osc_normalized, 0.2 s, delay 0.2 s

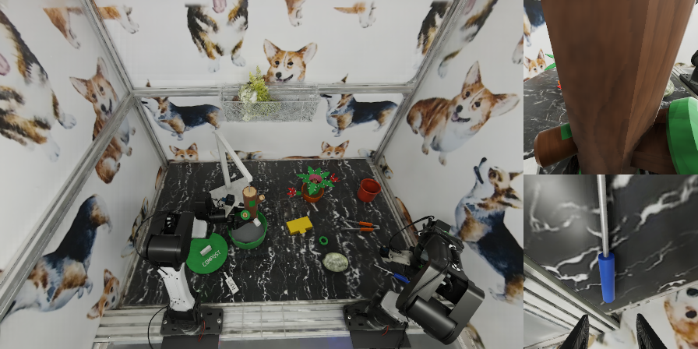R 120 -459 64, -8 -17 -98, 86 -52 2, 42. L 340 113 131, 12 -99 -7, -99 -12 2, 51. Camera -129 70 893, 66 -1 -75, -2 -100 -1

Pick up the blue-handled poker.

[0.001, 0.003, 0.001, 0.000, 0.000, 0.000, 0.12, 0.000, 0.000, 0.000, 0.000, 0.000, 0.000, 0.12]
